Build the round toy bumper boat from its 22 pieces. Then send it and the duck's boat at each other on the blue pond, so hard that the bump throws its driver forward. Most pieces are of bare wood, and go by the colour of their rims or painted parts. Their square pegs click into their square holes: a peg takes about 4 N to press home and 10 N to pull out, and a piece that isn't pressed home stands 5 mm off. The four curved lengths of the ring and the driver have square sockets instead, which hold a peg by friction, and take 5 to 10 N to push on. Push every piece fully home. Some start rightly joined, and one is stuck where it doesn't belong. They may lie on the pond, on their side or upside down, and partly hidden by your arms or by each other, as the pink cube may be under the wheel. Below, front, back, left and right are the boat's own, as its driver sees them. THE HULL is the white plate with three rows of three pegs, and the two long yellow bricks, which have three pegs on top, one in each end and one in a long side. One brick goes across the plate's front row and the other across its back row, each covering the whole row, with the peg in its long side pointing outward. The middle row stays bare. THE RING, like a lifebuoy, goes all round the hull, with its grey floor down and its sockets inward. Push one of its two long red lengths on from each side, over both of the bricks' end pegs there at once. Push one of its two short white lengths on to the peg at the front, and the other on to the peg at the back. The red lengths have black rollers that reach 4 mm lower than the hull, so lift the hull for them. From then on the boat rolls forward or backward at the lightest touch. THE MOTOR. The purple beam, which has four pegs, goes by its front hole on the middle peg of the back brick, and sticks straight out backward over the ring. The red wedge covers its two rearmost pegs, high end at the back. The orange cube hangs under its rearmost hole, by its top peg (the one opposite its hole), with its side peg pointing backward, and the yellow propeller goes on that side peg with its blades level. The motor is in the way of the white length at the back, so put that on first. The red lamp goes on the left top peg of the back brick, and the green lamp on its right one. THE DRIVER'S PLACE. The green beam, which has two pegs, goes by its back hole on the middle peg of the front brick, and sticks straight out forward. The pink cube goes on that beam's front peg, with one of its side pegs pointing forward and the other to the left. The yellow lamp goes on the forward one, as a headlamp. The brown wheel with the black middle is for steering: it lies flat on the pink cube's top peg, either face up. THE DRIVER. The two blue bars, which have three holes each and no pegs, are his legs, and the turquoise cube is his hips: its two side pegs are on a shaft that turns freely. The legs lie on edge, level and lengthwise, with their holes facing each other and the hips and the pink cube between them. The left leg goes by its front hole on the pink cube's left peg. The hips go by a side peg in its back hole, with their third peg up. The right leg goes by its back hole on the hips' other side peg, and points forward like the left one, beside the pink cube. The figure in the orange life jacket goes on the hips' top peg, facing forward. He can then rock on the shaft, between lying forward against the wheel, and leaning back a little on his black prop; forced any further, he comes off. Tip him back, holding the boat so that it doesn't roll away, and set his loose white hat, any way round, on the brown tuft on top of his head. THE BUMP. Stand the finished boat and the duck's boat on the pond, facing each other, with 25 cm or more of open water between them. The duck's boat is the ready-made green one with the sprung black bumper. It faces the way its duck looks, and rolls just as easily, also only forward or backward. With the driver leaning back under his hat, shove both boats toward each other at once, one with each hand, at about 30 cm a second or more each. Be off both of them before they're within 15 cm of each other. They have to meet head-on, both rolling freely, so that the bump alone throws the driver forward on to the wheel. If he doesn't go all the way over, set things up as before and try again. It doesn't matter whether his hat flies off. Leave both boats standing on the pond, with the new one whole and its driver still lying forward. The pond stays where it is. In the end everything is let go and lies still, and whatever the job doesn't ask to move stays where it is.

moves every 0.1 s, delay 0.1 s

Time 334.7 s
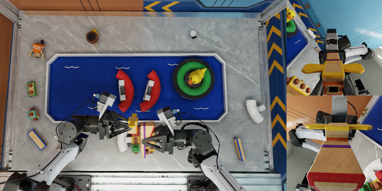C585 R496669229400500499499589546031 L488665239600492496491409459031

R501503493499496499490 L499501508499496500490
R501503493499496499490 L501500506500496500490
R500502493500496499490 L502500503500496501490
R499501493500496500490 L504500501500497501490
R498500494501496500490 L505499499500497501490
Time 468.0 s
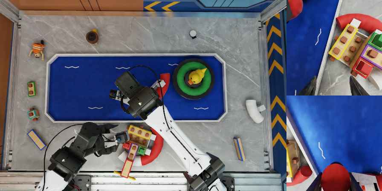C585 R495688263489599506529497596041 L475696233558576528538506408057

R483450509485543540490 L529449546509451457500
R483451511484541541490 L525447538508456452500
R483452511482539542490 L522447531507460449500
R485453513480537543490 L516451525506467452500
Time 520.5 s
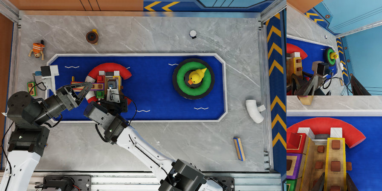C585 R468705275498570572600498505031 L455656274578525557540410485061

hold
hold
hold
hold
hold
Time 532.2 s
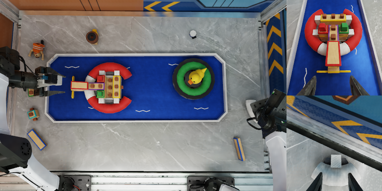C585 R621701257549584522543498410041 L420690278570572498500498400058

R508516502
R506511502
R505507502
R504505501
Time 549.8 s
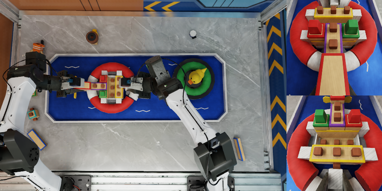C585 R480704278422563498496498600021 L434704278569572499501498400031

R493497500
R496498500501499501490
R495498500
R495498500
R495498500
R495498500
R495498500
R495498500
R496498500
R496498500
R496497499
R496498500
R496497499
R496497499
R497497499
R496497499
R496497500
R496497499
R496497499
R497497499
R496497499
R497497499
R497497499
R496497499
R497497499
R497497499
R497497499
R494496499502498501490 L502499500500500499490
R491495498502497502490 L505498499500501498490
R489493497502497503490 L507497499500501497490
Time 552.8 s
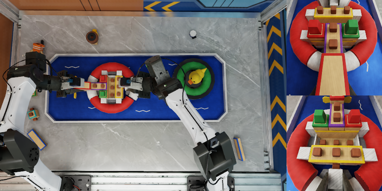C585 R480704278422563498496498600021 L434704278569572499501498400031

R487492496503496504490 L510496498500501496490
R485490495503496505490 L512495498499501495490
R483489494503495506490 L514494498499501494490
R481488493504494507490 L516493497499502493490
R478486493504494507490 L518492497499502492490
R476485492505493508490 L520491497499502492490
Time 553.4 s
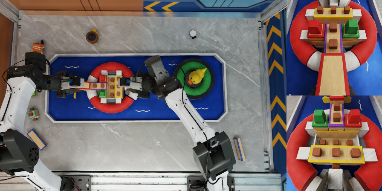C585 R479704278422563498496497600021 L434704278569572499501497400031

R477483492505493508490 L521491496499502491490
R477482491505493509490 L523490496499502490490
R475480490505492510490 L525489496499502489490
R473479490505491510490 L527488496499502488490
R472479489505491511490 L527488496499502488490
R470477489506490512490 L529486495498503487490
R468475487506490512490 L532485495498503486490
R466473486507489513490 L534484494498503485490
R464471485507488514490 L536483494498503484490
R462470484507487515490 L538482493498503483490
R460468483508487516490 L540481493498503482490
R460467483508487516490 L540481493498503482490
R458465482508486517490 L542480492497504481490
R456464481509485518490 L544478492497504480490
R454462479509484519490 L546477492497504479490
R452460478509483519490 L548476491497504479490
R450458477510483520490 L550475491497504478490
R448456476510482521490 L552474490496505477490
R448456476510482521490 L553474490496505476490
R448456476510482521490 L552474490496504477490
R446455474510481522490 L554472490496505476490
R446455474510481522490 L554473490496505476490
R446455474510481522490 L554473490496505476490
R446455475510481522490 L554473490496505476490
R446455475511481522490 L554472490496505476490
R446455474510481522490 L554472490496505476490
R446455474510481522490 L554472490496505476490
R446455475510481522490 L554473490496505476490
R446455475511481522490 L554472490496505476490
R446455475511481522490 L554473490496505476490
R446454475510481522490 L554472490496505476490
R446455475510481522490 L554473490496505476490
R446455475510481522490 L554473490496505476490
R500500500500500500490 L500500500500500500490
hold
R497499498 L503499500
R496498498 L503499500
R493496497501498503490 L507498499500501497490
R490493496501497505490 L511496498500501496490
R487491495502496508490 L514495498499501494490
R486490494502496508490 L515494498499502494490
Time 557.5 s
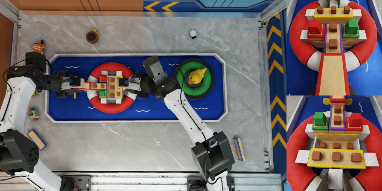C585 R478704278422562498495497600021 L434704278569572499501497400031

R483488493503494508490 L517493497499502493490
R481486492503493508490 L521492496499502492490
R478484491504491509490 L523491496499502491490
R475482490504490509490 L526489495499503489490
R472479489505489509490 L528488495498503488490
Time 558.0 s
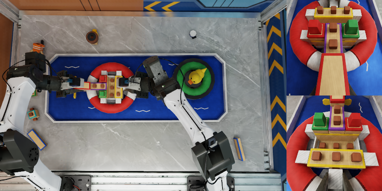C585 R478704278421562498496498600021 L434704278569572499501497400031

R472479489505488510490 L529488495498503488490
R469477487506489511490 L532487494498503487490
R467474486506489511490 L534485494498503486490
R464472485507489512490 L537484493498504485490
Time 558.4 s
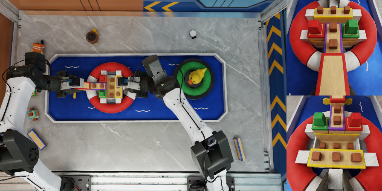C585 R478704278422563497495498600022 L433704278569572499501497400031

R461470483507489513490 L539483493498504484490
R459467482508488513490 L541482492497504483490
R458467482508488514490 L542481492497504482490
R456464480508488516490 L545479491497504481490
R453462478509487517490 L548478491497505480490
R451459476509487519490 L551476490497505478490
R449457474510486521490 L554474489496505477490
R449456473511485522490 L555474489496505476490
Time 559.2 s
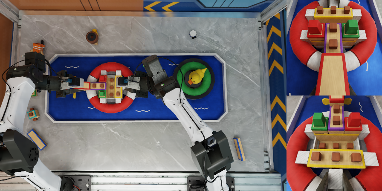C585 R477704278422562498496499600022 L433704278569572499501497400031

R449456473511485521490 L556474489496505477490
R449456474511484520490 L556474489496505477490
R449456474511484520490 L556474489496505477490
R449456473511484520490 L556474489496505477490
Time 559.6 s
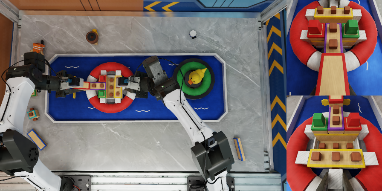C585 R477704278421561499497498600022 L433704278569572499501497400031

R449456474511484520490 L556474489496506477490
R449456474511484520490 L556474489496505477490
R449456474511484520490 L556474489496505477490
R449456473511484520490 L556474489496505477490
R449456474511484520490 L556474489496505477490
R450456474511484520490 L556474489496506477490
R450456473511483520490 L556474489496505477490
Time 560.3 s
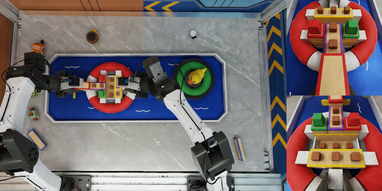C585 R477704278421561499498498600022 L433704278569572499502497400031

R449456473511483520490 L556474489496505477490
R449456473511483520490 L556474489496505477490
R500500500500500500490 L500500500500500500490
hold
R498498498 L502499500
R497498498 L503499499
R494496497501498502490 L506498499500501498490
R490493495501497503490 L509497498500501496490
R487491495502496503490 L512495498499501495490
R485489494503495504490 L515494497499502494490
R482487493503495505490 L518493497499502493490
R479485492504494506490 L520492497499502492490
R476483491504493507490 L523490496499502490490
R474480490505492508490 L526489496499502489490
R471478489505491508490 L528488495498503488490
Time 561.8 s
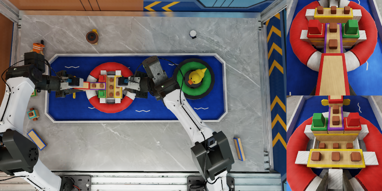C585 R477704278421561499497499600022 L433704278569572499502497400031

R468476488506490509490 L531486495498503487490
R465473486507489510490 L534485494498503486490
R463471485507488512490 L536484494498503485490
R463471485507488512490 L537484493498503484490
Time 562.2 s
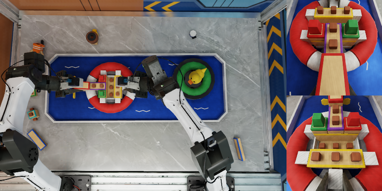C585 R477704278422562498497499600022 L433704278569572499502497400031

R460469484508487513490 L539482493498504483490
R457466482508485515490 L542481492497504482490
R455464481509484516490 L544479492497504481490
R452462479509483517490 L546478491497504480490
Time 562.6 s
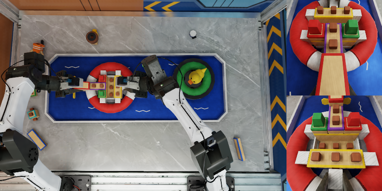C585 R477704278422563498496499600022 L433704278569572499502497400031

R451461479510483517490 L548477491497504479490
R451461479509485517490 L548477491497504479490
R450460478510487517490 L548477491497504479490
R450460478509488516490 L548477491497504479490
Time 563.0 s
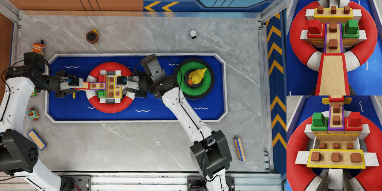C585 R477704278423563497496500600022 L433704278569572499502497400031

R450459478510489516490 L548478491497504479490
R451460478510488517490 L548478491497505479490
R453461478510487518490 L549477491497505479490
R455461478510485519490 L550477491497505479490
